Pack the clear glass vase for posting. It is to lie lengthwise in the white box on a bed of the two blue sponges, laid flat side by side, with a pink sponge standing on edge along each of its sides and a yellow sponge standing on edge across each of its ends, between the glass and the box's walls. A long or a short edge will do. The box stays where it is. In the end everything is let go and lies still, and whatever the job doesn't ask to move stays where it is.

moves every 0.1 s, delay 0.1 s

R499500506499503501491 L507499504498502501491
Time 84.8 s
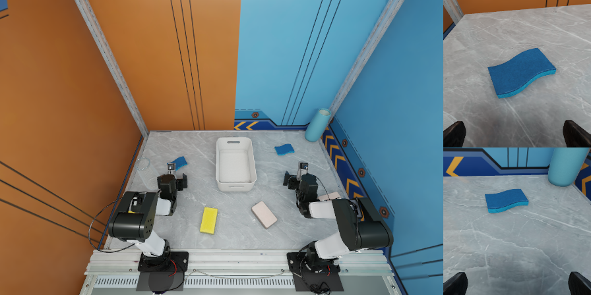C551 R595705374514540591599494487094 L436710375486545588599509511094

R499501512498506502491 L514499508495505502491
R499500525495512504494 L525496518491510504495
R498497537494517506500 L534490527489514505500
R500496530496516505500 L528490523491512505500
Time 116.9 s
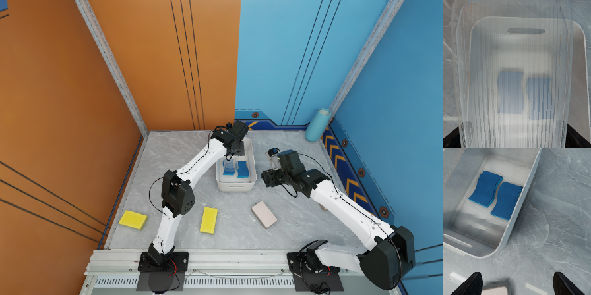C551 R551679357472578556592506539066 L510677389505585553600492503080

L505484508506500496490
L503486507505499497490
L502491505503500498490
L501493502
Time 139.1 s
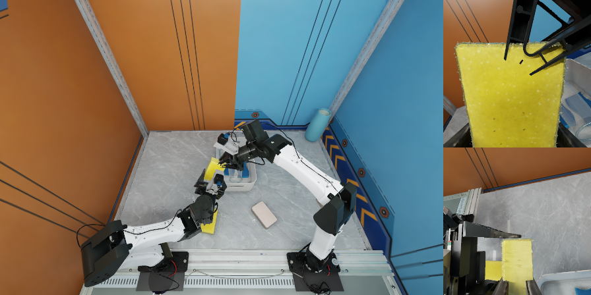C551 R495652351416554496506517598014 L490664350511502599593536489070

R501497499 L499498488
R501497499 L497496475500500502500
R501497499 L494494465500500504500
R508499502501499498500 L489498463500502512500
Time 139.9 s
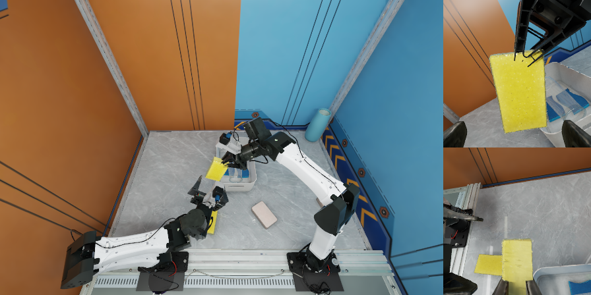C551 R499649352418558497504511599014 L490657335521501598587545481092

R538534513502496478500 L492526486498505527500
R539544510501495476500 L493527486498506527500
R537542510501495478500 L493525487498506524500
R531538510501496480500 L494526486498509526500
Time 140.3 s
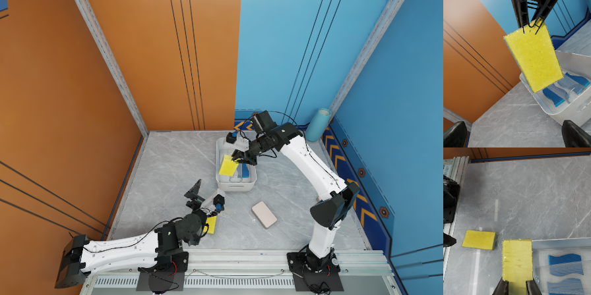C551 R508651356427569500503503600014 L488659331526505596576560476092

R525533508501496483500 L495526486497511527500
R516527506500497487500 L496528485497513530500
R511521505498498491500 L497528485497514531500
R507517504497499494500 L497525487497515530500
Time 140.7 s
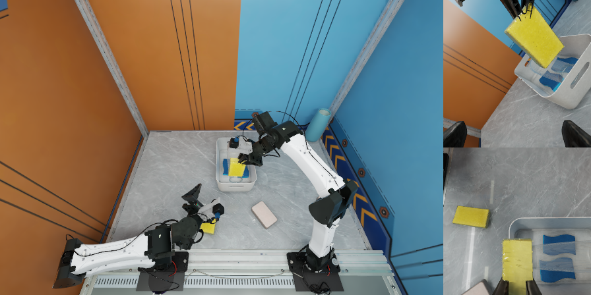C551 R516658357438579502500498600014 L486663327534513593560574468092

R505515504496500496500 L497522488497515528500
R504514504496500496500 L497522489497515528500
R503514504496500497500 L497522491497515528500
R503513504496500497500 L496522493497515527500
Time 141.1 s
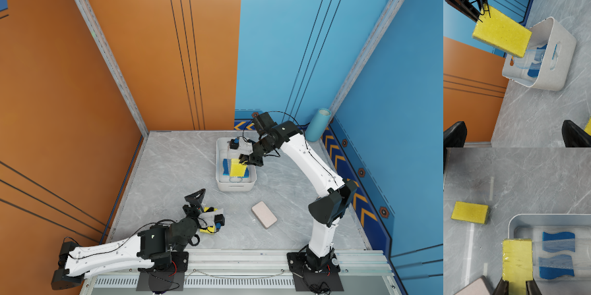C551 R517659358441581501498497600014 L487670322544528585528586458092

R502508502497500498500 L496521494497515526500
R501502500 L497521493497516525500
R500498499 L498520493497516525500
R500498499 L499520494497517525500
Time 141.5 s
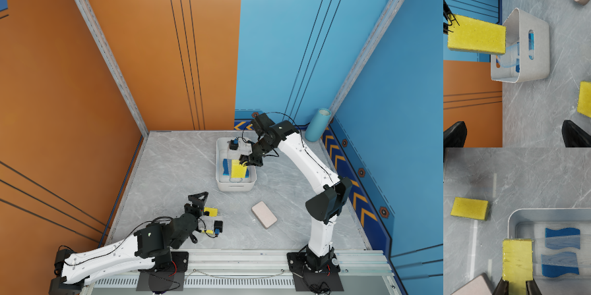C551 R518662359443582499499501600014 L485676321547542578499588453092

L499521495497517526500
L499521495497517526500
L500521495497517525500
L500520495497517525500
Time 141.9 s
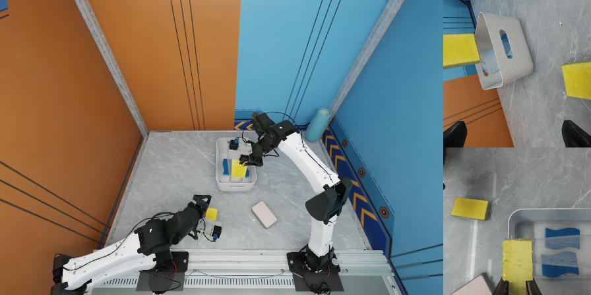C551 R518662359443582499498500600014 L484681320545555570473584452092

L499519496497516525500
L498518496497516524500
L498518496497516524500
L496518496497516524500
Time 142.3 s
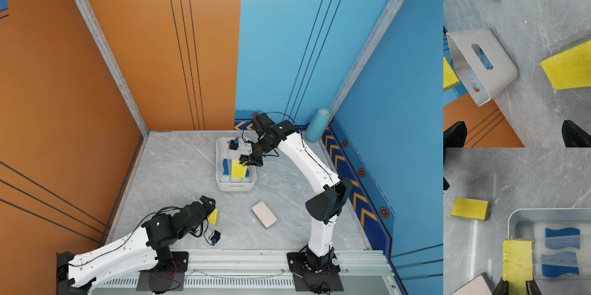C551 R518662359443582499498500600014 L485687319539570560443570457092

L496518496498516525500
L495517496498516525500
L494517496498515525500
L493517495498516525500
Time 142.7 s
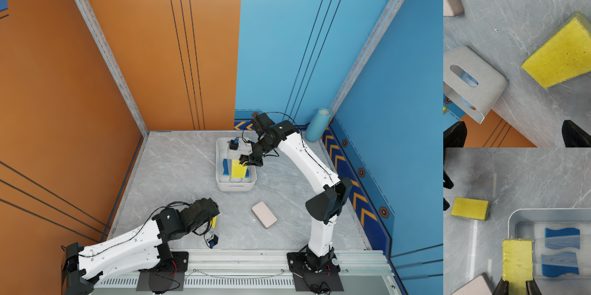C551 R518662359443582499498500600014 L485692318530580552422552466092

L492517494498515525500
L491517494498516525500
L491515494498514524500
L490511496499511519500
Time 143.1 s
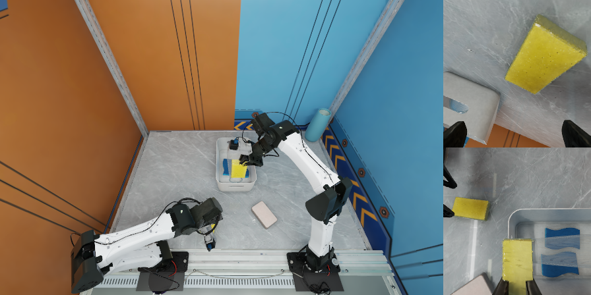C551 R518662359443582499498500600014 L485697317519587545409532476092

L490510496500509517500
L489510496500509517500
L490510496500509518500
L490508497500507516500
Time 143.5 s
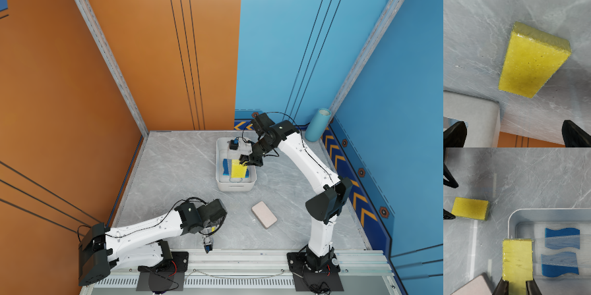C551 R518662359443582499498501600014 L485701316509591541402516487092

L489507498500506514500
L488507498500506514500
L488506498500504512500
L489504498500503509500
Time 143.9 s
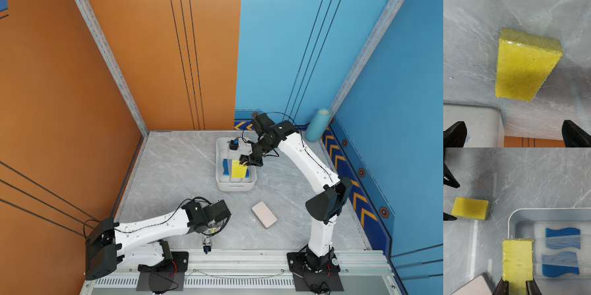C551 R518663359443582499498501600014 L484703316503592540400506493092

L489502498501501507500
L490501498501501506500
L490501498501500506500
L490501498501500505500
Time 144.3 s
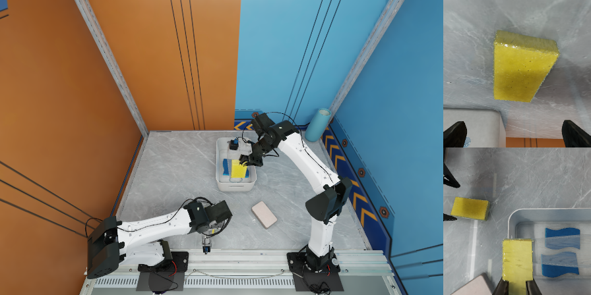C551 R518662359443582499498501600014 L484703316502592540400504495092

L491501499500500505500
L493501499500500503500
L495501499
L498501500
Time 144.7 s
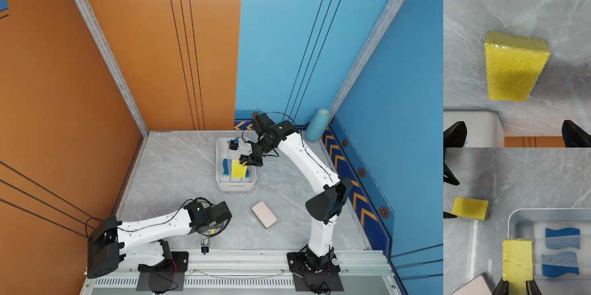C551 R518662359443582499498501600014 L482703315498591541400500495092

hold
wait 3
R498503500 L500506498498499500500
R497507500 L500512496497499500500
R497519500500500501500 L500524491494499500500
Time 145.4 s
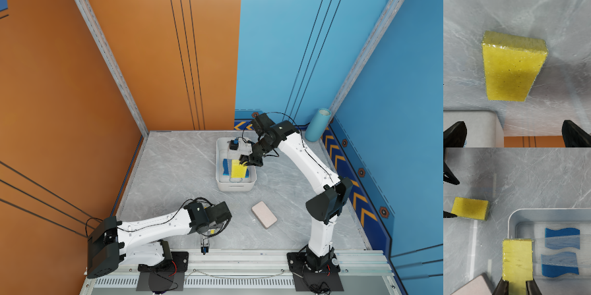C551 R518663359443582499498500600014 L482703315498591541400500495092

R496527500 L499536487491498500500
R496534502 L500540485491498500500
R494535505503500502500 L503538485493498498500
R493535508503500503500 L506532486496498497500
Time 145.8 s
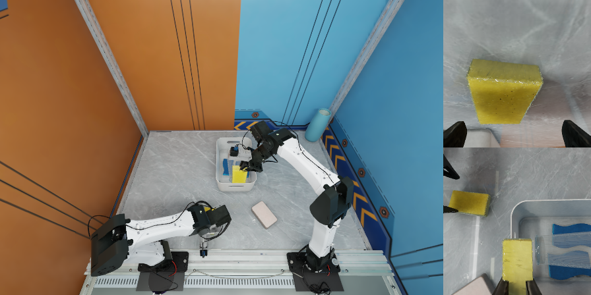C551 R519673357444583497499503600014 L480712313495593536400496495092

R493535508503500503500 L507528487498498497500
R494534508502500502500 L506521490498498497500
R494532508502500502500 L504516493498498497500
R494528508502500502500 L503510496499498497500
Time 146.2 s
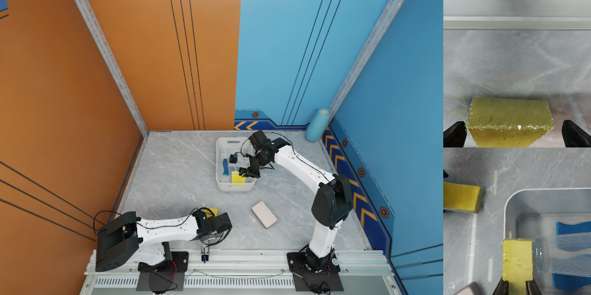C551 R518685358443582498498502600014 L481719310496594534400498495092

R495528508 L502508496
R495525509 L501507496
R496524510 L499506496
R496521509 L498507495
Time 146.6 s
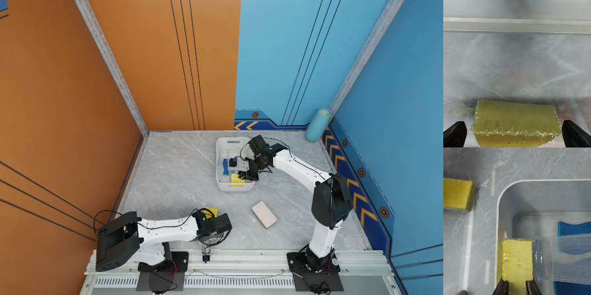C551 R518691359442582500498499600014 L483720310498594535400500495092

R497521508 L497507495
R498519506 L498506496
R499517504 L499503497
R500516503 L501502498499499500460
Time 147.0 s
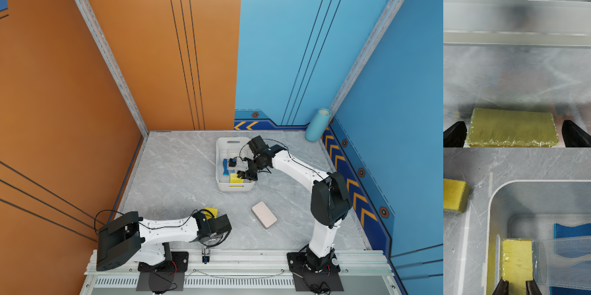C551 R517693361441581501499498600014 L482721309497594534400499494092

R500516502497500499500 L500501499499500500460
R500516502497500499500 L499501499499500501477
R500516501497500499500 L498501499499500501493
R500514501497500499500 L498497501499500501493
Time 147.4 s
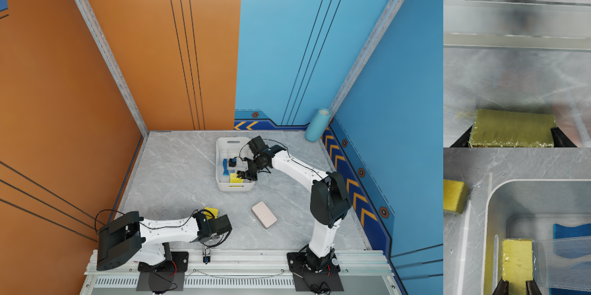C551 R517694361441581501499498600014 L483721309498594534400501493059

R501509501 L498493503499500501493
R500502501499500500521 L498481507
R500499500500500500521 L498469511499499500490
R499498500500500500513 L501463516500494494490
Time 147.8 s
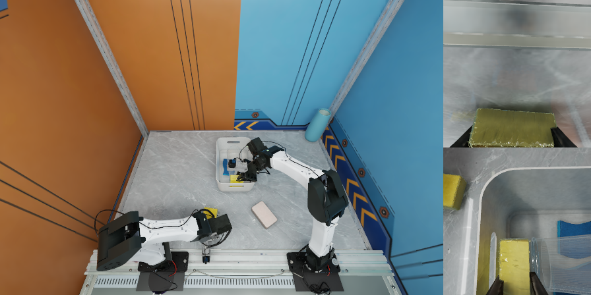C551 R517697361442581499499500600028 L482720309497594533400499493059

R499498500 L502463516501491490504
R500494500 L501470515501487487500
R501489500 L502474514500484484500
R504476500 L505474517501481481500
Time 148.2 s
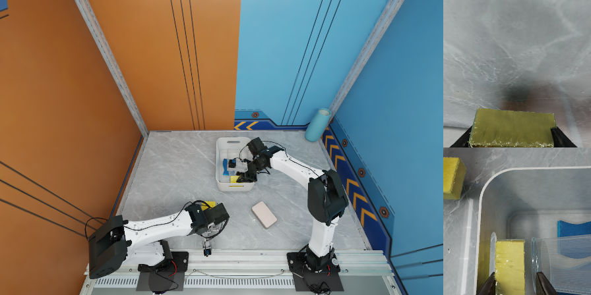C551 R517697361442581499499501600034 L482711313502594533402508483059

R506463500 L509472520501480479500
R511456497501506499500 L512470523502479478500
R515456491501511498500 L514468526502479477500
R522462480500518496500 L516466528503479475500
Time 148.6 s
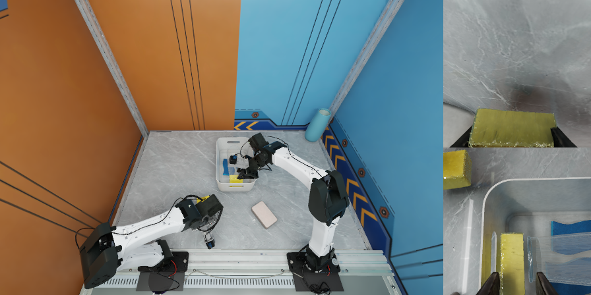C551 R518691362442581500501501600034 L481707318509594533410522463059

R528467475501524494500 L517464530504479475500
R533482468499528493500 L518461531505480474500
R534492469499530492500 L519460533505480474500
R531501470499530492540 L519458535505479473500
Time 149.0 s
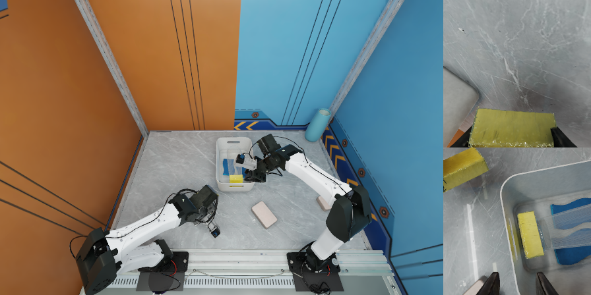C551 R526682353446583510520502598034 L483701324519591536425537445059

R530504474501530492540 L519456536506479473500
R529510477501531493540 L520455537506479473500
R528514479502532494520 L520455538506479473500
R525520482501532495512 L519455538506479473500
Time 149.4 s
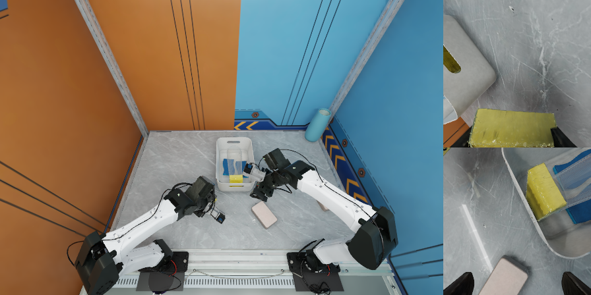C551 R535686341456588518544503590087 L486694332527586542447550432059

R523523484502531495500 L519455539506479473500
R516515494503525497500 L516461531506485478500
R514517496503524497500 L516460532507485478500
R514519497504525498500 L516459533507484478500
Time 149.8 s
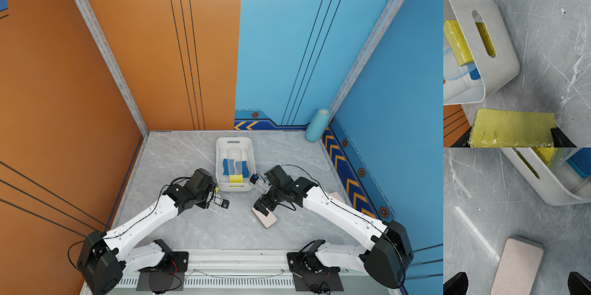C551 R542695332467591523564504577093 L489688339533581548470557424059

R512517496504521498500 L514460531507486480500
R511513498504519499500 L515456535508484478500
R507506503506517500500 L515454537508482476500
R505502505506513500500 L516451541509480474500
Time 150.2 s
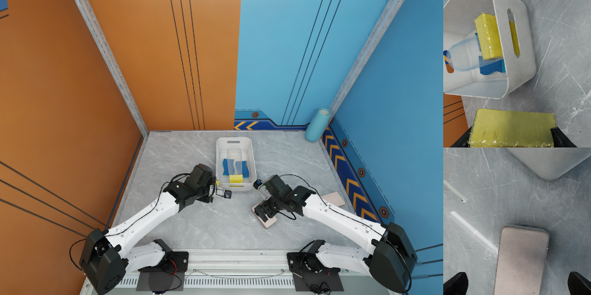C551 R545702328474593525576504565093 L491684345536577553488560421058

R503498506506509500500 L516449543509479473500
R502494508507506500500 L515448544509477472500
R501494508507504500500 L514447545510476472500
R501494507506503500500 L513448545510476472500
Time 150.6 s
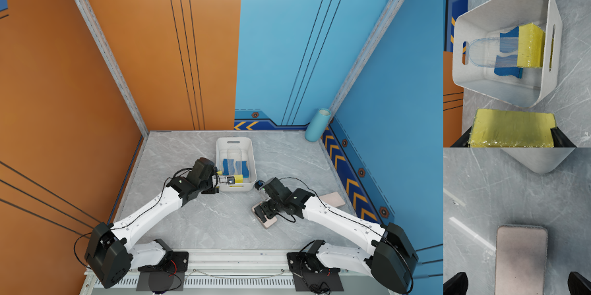C551 R546704328476593527580503560093 L495678353539570560514559421058

R502494506506503500500 L513448545510476472500
R501495505505502500500 L513448544510476471500
R501497503503501500500 L512447544511475471500
R501499502 L512448542511475471500
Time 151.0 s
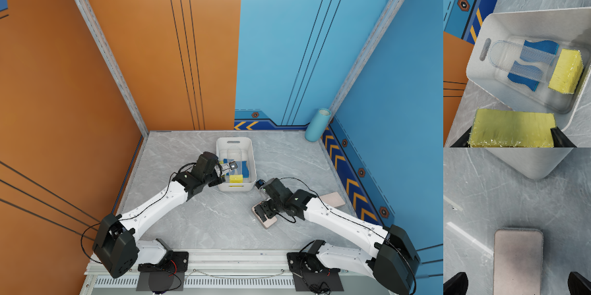C551 R546703329476592532581501558093 L499674362538563568542554427058

L512448542511476471500
L513449541511476471500
L514450539511477470500
L514452538511477470500
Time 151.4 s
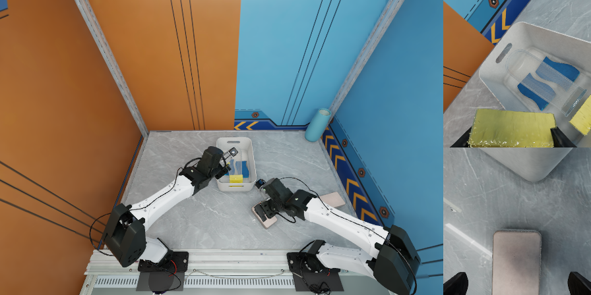C551 R546702330476591533582500558093 L502670372533556576566544439058

L513454537511476470500
L513455537511476470500
L513456536511476470500
L512459536511476470500
